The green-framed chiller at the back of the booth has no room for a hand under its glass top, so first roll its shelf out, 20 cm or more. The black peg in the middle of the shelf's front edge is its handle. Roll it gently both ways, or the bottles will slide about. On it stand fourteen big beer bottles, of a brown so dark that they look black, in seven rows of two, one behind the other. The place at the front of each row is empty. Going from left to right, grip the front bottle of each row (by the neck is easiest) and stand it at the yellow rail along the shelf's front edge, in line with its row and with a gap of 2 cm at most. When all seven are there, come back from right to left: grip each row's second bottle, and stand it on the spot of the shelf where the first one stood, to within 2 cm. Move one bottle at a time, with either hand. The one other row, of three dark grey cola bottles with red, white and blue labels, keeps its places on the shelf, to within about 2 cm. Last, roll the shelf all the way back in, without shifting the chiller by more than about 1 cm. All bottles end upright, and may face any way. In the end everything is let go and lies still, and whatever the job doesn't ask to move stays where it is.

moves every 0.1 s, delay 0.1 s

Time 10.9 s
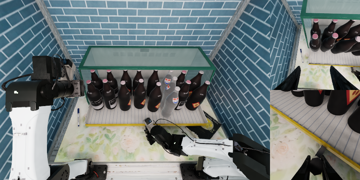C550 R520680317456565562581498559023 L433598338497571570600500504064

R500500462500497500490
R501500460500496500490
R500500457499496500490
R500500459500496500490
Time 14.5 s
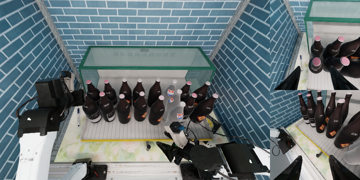C550 R529619289435550557571511570059 L431606337494555583600500507064

R520483511501502488500
R524486514501501486500
R526478517500501486500
R520486509500499489500
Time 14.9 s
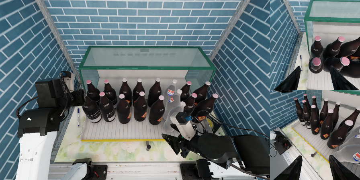C550 R534611294441553561574505567059 L431606337494555583600500507064

R522493511497500489500
R525498515494502488500
R530493523492505489500
R519495512493501492500
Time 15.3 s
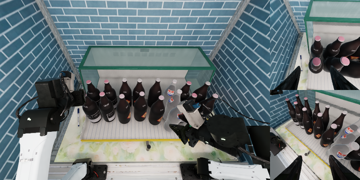C550 R542604301449557564579501562059 L431606337494555583600500507064

R517502509492498492500
R515507508492497492500
R517506513492500493500
R512504509493498495500
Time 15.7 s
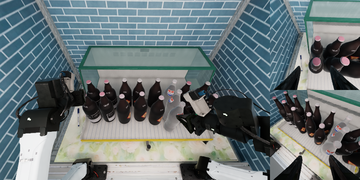C550 R551602308458564564583499555059 L431606337494555583600500507064

R508504505494496496500
R504503501495496497500
R503503500496496498500
R503502501496497498500
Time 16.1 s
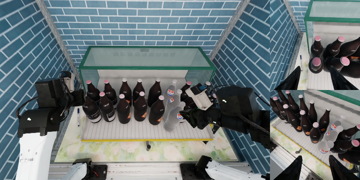C550 R554602311460567562583498556059 L431606337494555583600500507064

R505502503496499499500
R504502503496499499500
R503503502496499499500
R503502502496499499500
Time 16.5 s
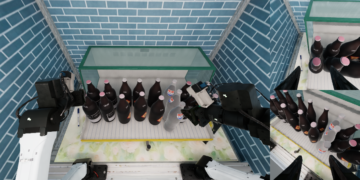C550 R556602313462568562584498554059 L431606337494555583600500507064

R502502501496499499500
R501502500497498500500
R499503497497498500500
R499502497497498500500
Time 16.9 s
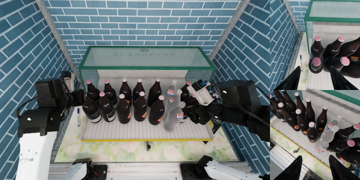C550 R557602314462569561584497554059 L431606337494555583600500507064

R498503497497499500500
R498502497
R499502498
R499501498
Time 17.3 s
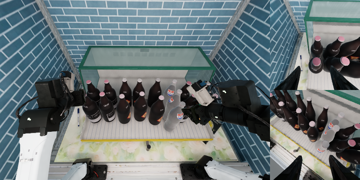C550 R557603314462570560583498555059 L431606337494555583600500507064

hold
hold
hold
hold
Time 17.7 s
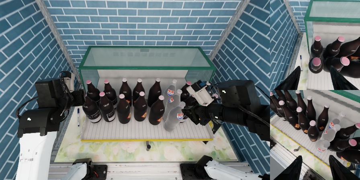C550 R557603313462571559583498555059 L431606337494555583600500507064

L500507503497500500500
L500514506495500500500
L500527510491500499500
L500537514487500499500
L500541516486500499500
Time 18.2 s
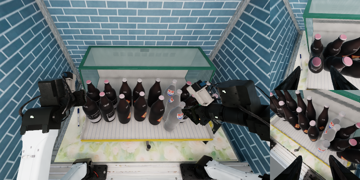C550 R557603313462571559584499555059 L431612339495561579600500507064

L501541516486501499500
L501535513489501499500
L502528511491501499500
L502515507495501499491
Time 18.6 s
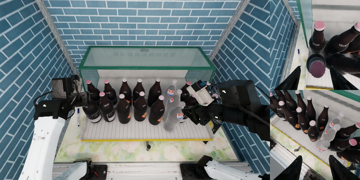C550 R557603313462571559584499555059 L431624343495571570600500507064

L502505505498501500491
L501499503500500500460
L501497503501500500460
L502497503501501500463
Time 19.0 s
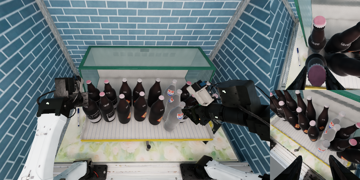C550 R557603313462571559584499555059 L431625344496572569600499506033

L500497503501500500468
L496475505510498501468
L492453507518497502468
L493454507518497502490
L494455507517498502490
L494455507517498502490
L494455507517498502490
L494455507517498502490
L494455507517498502490
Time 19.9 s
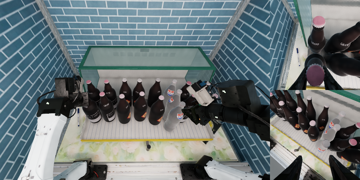C550 R557603313462571559584499555059 L431625344496572569600499506033

L495456507517498502490
L496456508517499502490
L498457511518499502490
L499459514518500502490
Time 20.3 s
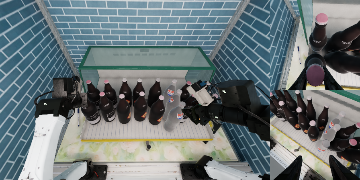C550 R557603313462571559584499555059 L430625341495574567600500508033

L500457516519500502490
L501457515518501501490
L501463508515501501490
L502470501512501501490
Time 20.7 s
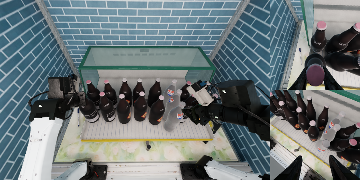C550 R557603313462571559584499555059 L430617340494569572600500509033

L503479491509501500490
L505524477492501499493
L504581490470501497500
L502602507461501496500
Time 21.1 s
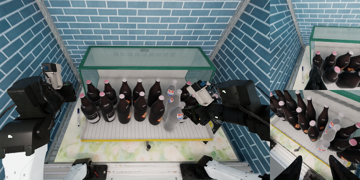C550 R557603313462571559584499555059 L430584331491529595600500509000

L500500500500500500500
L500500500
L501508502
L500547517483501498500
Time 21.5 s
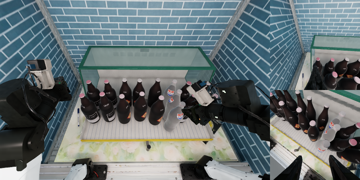C550 R557603313462571559584499555059 L431565322491503600600499509000

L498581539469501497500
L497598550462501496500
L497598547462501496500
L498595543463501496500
